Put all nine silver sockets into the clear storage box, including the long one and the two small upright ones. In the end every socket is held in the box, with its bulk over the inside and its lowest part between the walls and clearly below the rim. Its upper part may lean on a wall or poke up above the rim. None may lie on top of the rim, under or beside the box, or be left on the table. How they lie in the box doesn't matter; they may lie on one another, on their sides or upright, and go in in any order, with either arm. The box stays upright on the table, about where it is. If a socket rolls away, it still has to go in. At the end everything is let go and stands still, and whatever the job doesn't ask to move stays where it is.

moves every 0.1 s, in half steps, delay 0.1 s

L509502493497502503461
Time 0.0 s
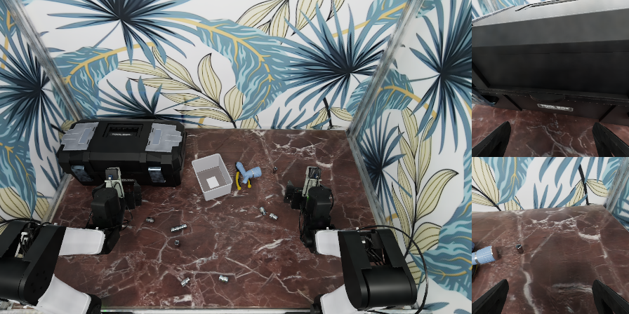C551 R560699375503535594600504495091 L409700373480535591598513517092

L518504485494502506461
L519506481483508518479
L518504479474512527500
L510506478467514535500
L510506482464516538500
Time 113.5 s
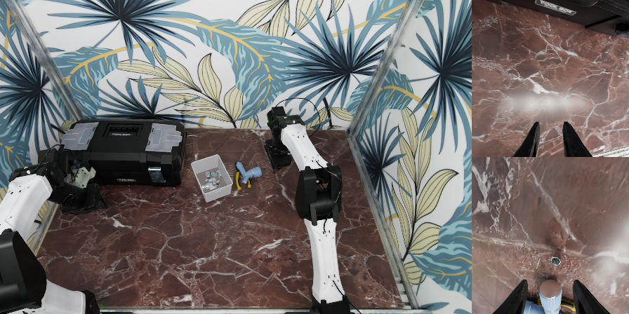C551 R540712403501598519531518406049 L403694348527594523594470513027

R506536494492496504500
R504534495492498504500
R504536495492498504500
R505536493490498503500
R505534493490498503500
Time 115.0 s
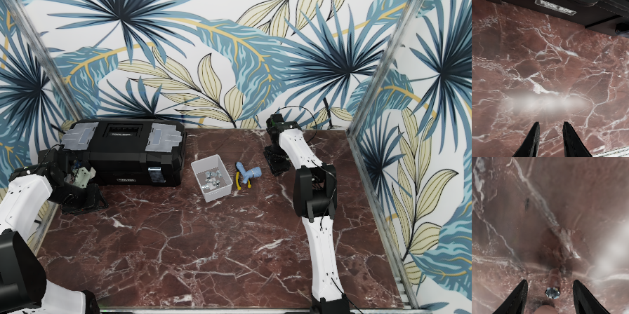C551 R541720404500599515531514406049 L403694348527594523594470513027

R501504492
R498504493
R499504496
R499504497
R499504497
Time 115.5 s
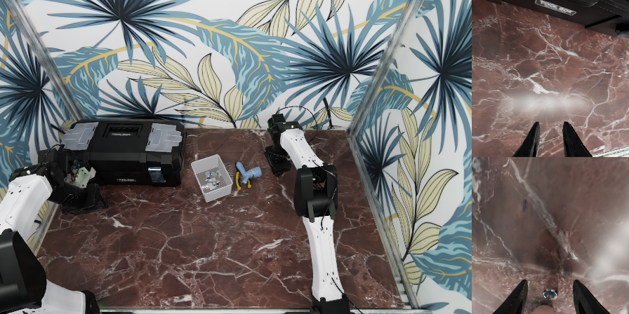C551 R541720403500599514532514406049 L403694348527594523594470513027

R499504497
hold
R501504498
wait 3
R500500500500500500460
R501500498500500500460
R500500500500500500479
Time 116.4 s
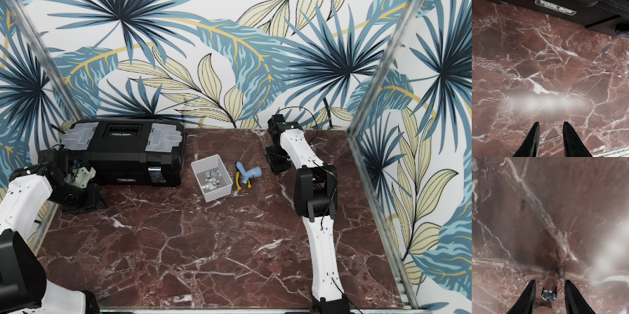C551 R541720403500599514532513406014 L403694348527594523594470513027

hold
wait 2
R500484500504500501505
R500468500508500501500
R492442497512500502500
R485416501516500503500
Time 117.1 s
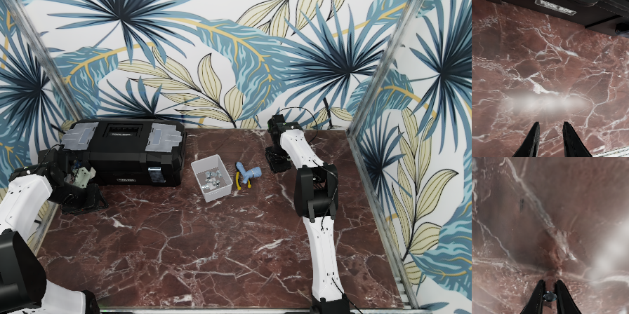C551 R541720402500599514532513406014 L403694348527594523594470513027

R473394503520500503500
R459374507524500504500
R443366506528500505500
R437366506528502505500
R435372503528504505500
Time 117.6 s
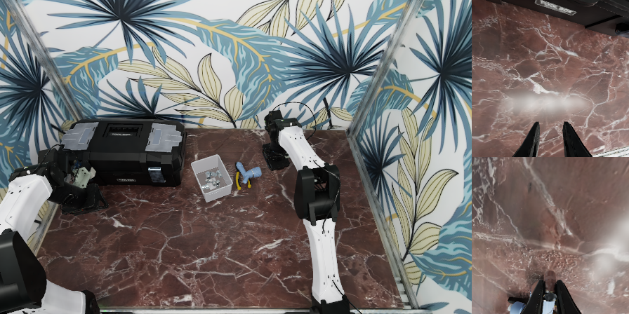C551 R535710400498598518533518407014 L403694348527594523594470513027

R437374506528504505500
R434384501528506505500
R430390501528506505500
R425402497525506507500
R420410500525506507500
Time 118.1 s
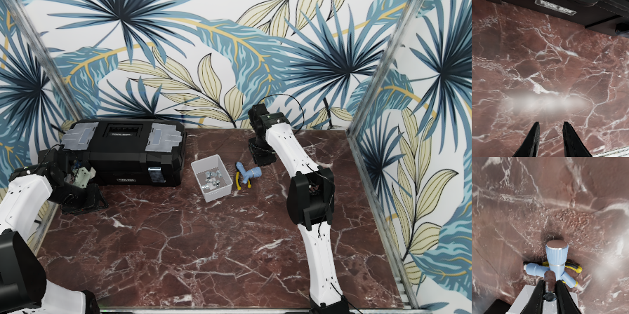C551 R521700398496597525534525409014 L403694348527594523594470513027

R420422500523506508500
R420432498523506508500
R420444498523508508500
R418452497521508507500
R415454502524508510500
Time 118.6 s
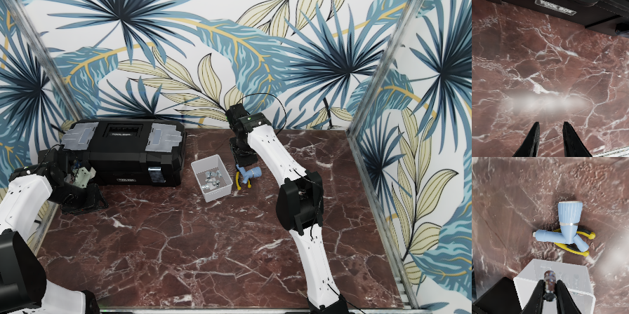C551 R503696394493595530534531411014 L403694348527594523594470513027

R413456506526508511500
R416474509524508510500
R418488510522508510500
R434516513515508505500
R449542514510508501500
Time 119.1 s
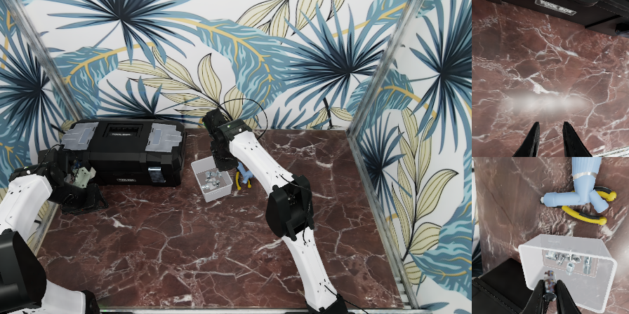C551 R488697391490593536532537413014 L403694348527594523594470513027

R471556517505508498500
R483550518503508497500
R490536518503506497500
R490514518506506500500
R490504518508504501500
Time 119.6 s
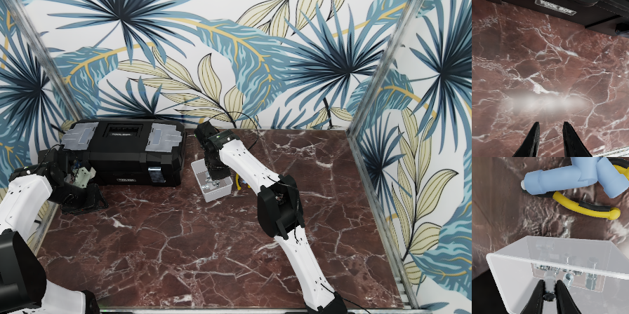C551 R487710391494595531532531411014 L403694348527594523594470513027

R489496519510504501500
R490498518508504501500
R490504518506504500500
R490504518506504500500
R492496516508504501500
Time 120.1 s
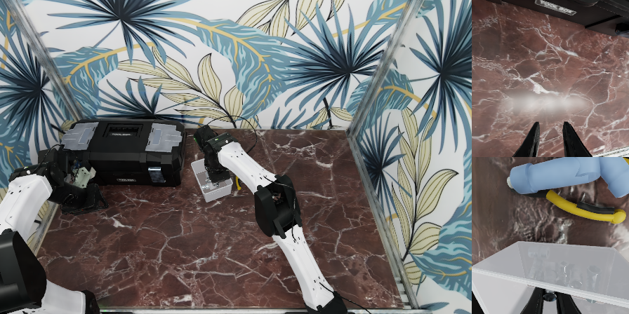C551 R486714391495596529533529410014 L403694348527594523594470513027

R493492514508504501500
R493490514508504501500
R492490516508504501500
R492488516508504501500
R492484516510504501500
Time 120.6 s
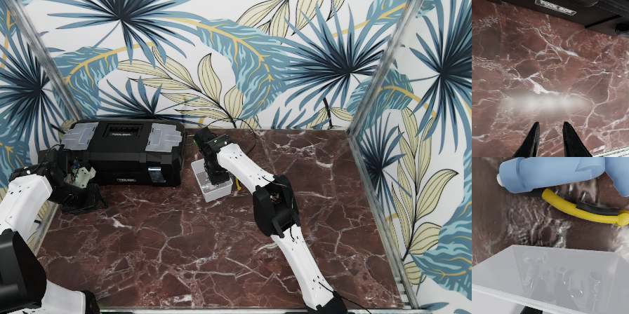C551 R486716391496596528533528410014 L403694348527594523594470513027

R493478514510504501500
R493476514510504501500
R493476514510504501500
R493476514509504503500
R492482510508502503500
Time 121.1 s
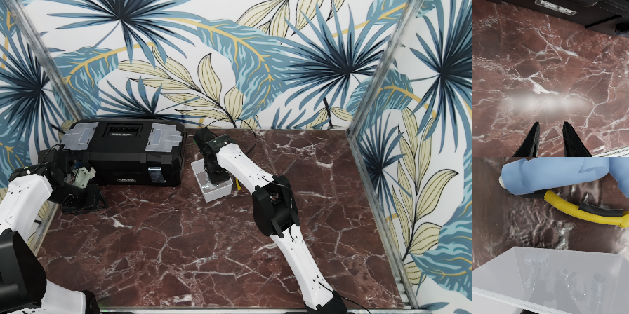C551 R486715393496595530531530410014 L403694348527594523594470513027

R494488504
R494488504
R495490502
R497490503
R499492502
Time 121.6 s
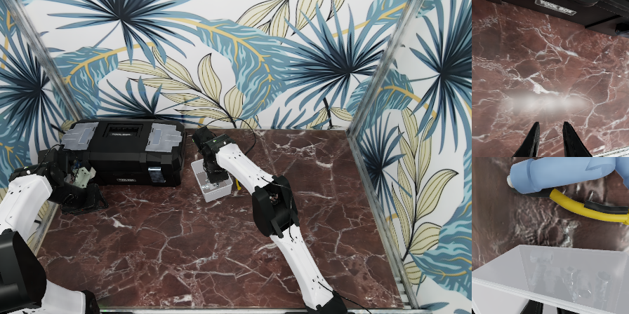C551 R486715393496595532531531410014 L403694348527594523594470513027

R499492502
R500492500
R500492500
R500492500
R500492500
R500492500
R500492500
R500492500
R501494498
R501494498
R501494498
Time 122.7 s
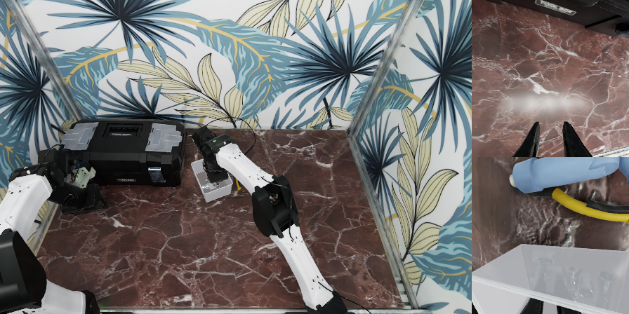C551 R486714393496595532531532410014 L403694348527594523594470513027

hold
hold
R501506498
R501506498
R503506499
R501506498498500499514
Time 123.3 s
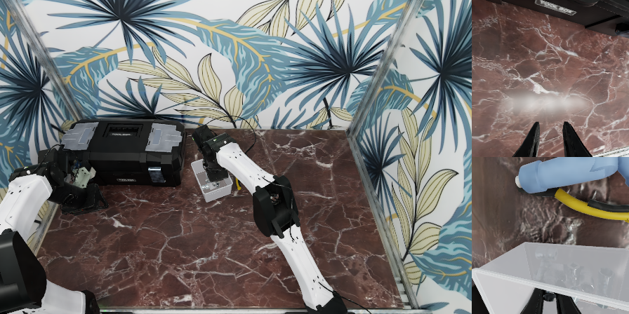C551 R485713393495594533530533411014 L403694348527594523594470513027

R501506498498500499513
R501506498498500499509
R501506498
R501506498
R500506500
